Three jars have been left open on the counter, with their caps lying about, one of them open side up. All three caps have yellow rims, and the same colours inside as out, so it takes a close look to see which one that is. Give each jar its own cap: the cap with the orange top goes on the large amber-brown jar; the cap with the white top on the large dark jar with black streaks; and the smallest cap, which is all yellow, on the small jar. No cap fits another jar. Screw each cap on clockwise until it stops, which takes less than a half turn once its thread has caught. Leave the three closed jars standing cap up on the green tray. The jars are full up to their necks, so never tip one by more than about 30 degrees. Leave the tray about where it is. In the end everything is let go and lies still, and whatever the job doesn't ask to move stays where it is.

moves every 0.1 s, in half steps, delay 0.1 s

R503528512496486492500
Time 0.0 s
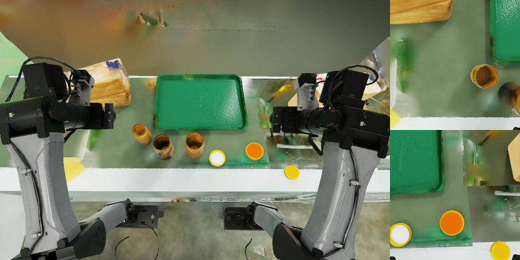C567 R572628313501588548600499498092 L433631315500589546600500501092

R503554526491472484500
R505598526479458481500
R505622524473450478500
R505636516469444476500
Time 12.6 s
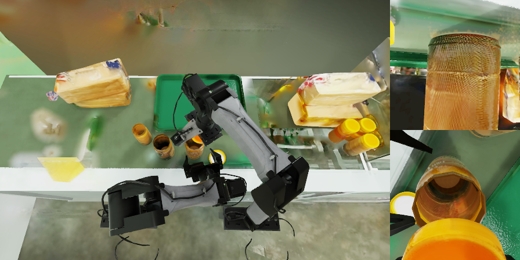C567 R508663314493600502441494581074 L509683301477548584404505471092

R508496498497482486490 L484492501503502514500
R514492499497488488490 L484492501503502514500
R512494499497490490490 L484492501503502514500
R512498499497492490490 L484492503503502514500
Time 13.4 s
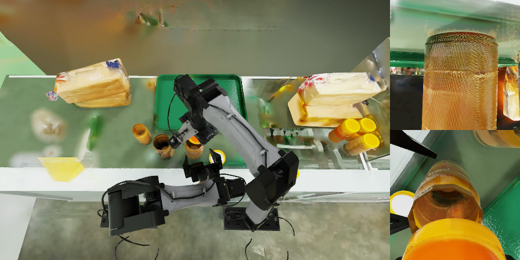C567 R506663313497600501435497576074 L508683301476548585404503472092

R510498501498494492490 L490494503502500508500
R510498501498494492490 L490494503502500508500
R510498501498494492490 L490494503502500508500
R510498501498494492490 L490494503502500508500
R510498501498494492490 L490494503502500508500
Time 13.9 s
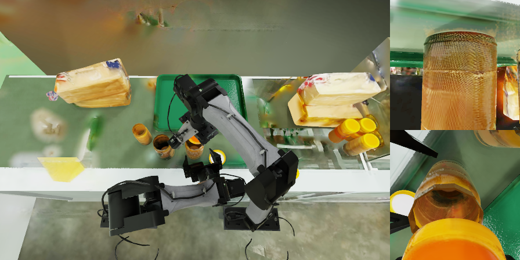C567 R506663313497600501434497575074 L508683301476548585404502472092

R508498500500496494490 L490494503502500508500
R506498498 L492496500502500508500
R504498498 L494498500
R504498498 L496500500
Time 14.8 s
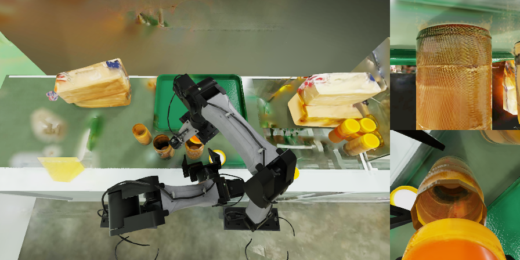C567 R507663314500600500433500574074 L507681301475546585404500472092

hold
hold
hold
hold
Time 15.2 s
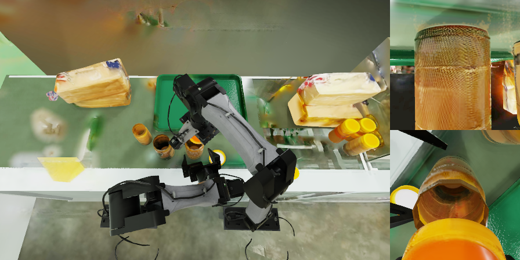C567 R508663313500600500433500574074 L507682301474545585404499472092

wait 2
L505502512500502496500
L509506522500502494500
L506510530500502492500
L502510528500502494500
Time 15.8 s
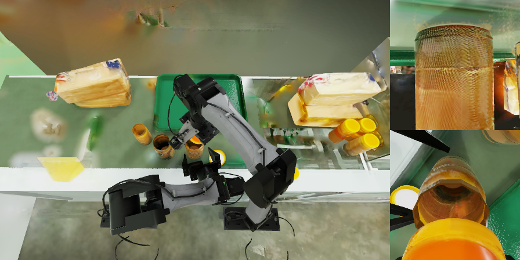C567 R508663313500600500433500574074 L507682303474546585404499472092

L499510522500504494500
L501506518502504494500
L501504518502502492500
L503498516502502492500
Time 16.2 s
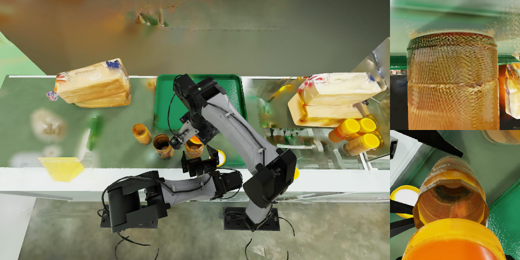C567 R508663313500600500433500574074 L505685306473546585404497472092

L501496516502502492500
L501498512502502492500
L501498510502502494500
L502496506502500494500
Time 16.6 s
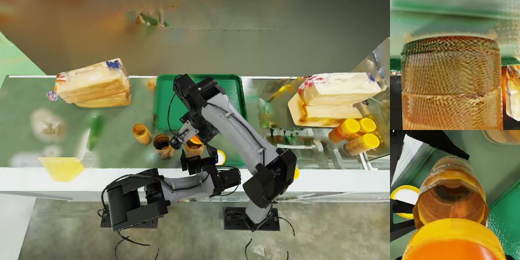C567 R508663313500600500433500574074 L505686308473546585404497471092

L504494504502500494460
L502494504502500494460
L502494504502500494460
L504494504502500494460
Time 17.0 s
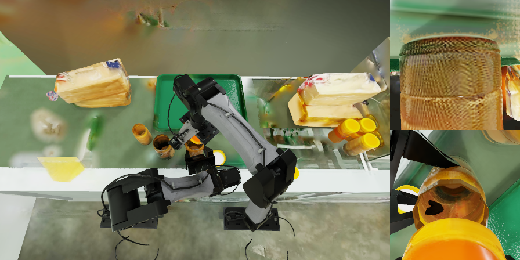C567 R508663313500600500433500574074 L505686308473546585404496472061

L504494504502500494460
L504494504502500494460
L504494504502500494490
L504494504502500494490
L504494504502500494490
L504494504
L502494504
L502494502
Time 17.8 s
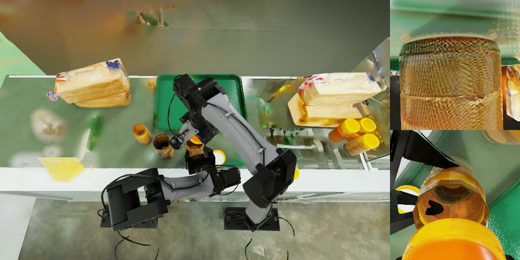C567 R508663313500600500433500574074 L505686309473546585404496472061

L502494502
L502494500
L502494500
L502494500
L502494500
L502494500
L502494500
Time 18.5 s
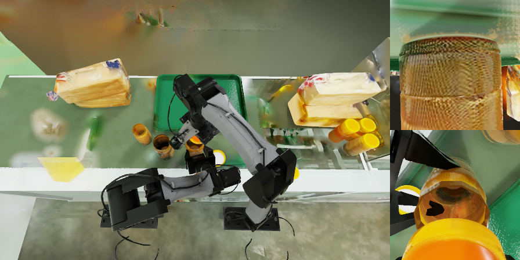C567 R508663313500600500433500574074 L505686309473546585404496472061

L502494500
L502496500
L504496500
L504496500
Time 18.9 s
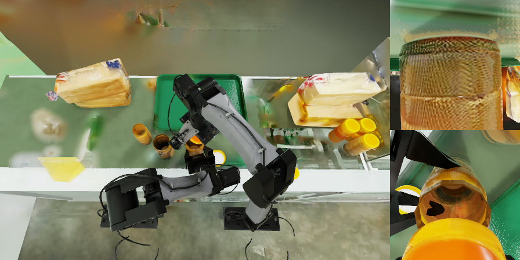C567 R508663313500600500433500574074 L505686309474546585404498471061

L504496500
L504496500
L504496500
L502496500
L502496500
L502496500
L502496500
L502496500
R486508495502502504490 L502496500
R473514491504504506490 L502496500
R473520487504504508490
R472520494506506508490
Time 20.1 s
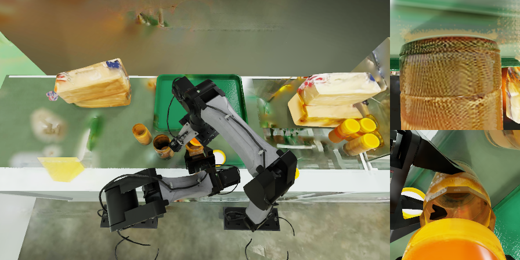C567 R507664311501600500431501573074 L505686309474546585404498471061

R478522503506508508490
R480524509506508508490
R485526513506506508490
R487524515504506508490
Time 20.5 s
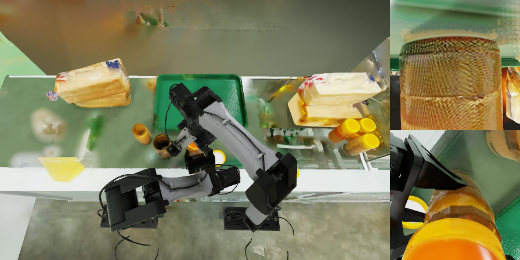C567 R506667309500600500431500573074 L505686309474546585404498471061

R485516515504506508490
R489518511502506506490
R490524509502506504490
R490526509502506504490
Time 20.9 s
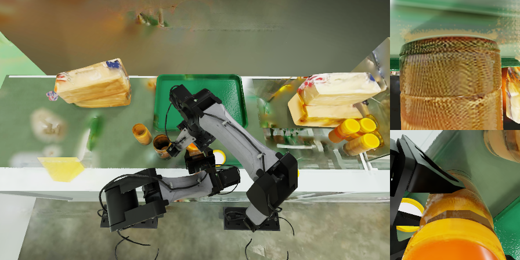C567 R505668310499600502431498573074 L505686309474546585404498471061

R492528508500506502490
R496528508498506500490
R500524506498508500490
R500522506498508498490
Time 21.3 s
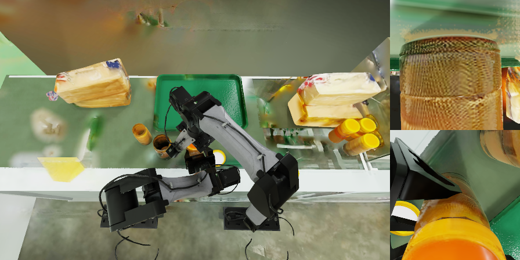C567 R504670310497600503431496572074 L505686309474546585404498471061

R500520506498508498490
R500516506498506498490
R500516506498506500490
R500516506498506500490
R500516506498506498490
R500516506498506498490
R500516506498506498490
R500516506498506500490
R500516506498506500490
R500516506498506498490
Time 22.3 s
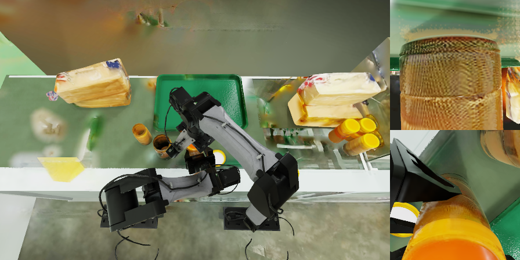C567 R504670310497600503431496573074 L505685309474546585404499471061

R498514506498506500490
R500512506498506500490
R500512506498506500490
R498512506498506500490
R498512504
R498512506
R498512506
R498512506
R498512506
R498512506
R498512504
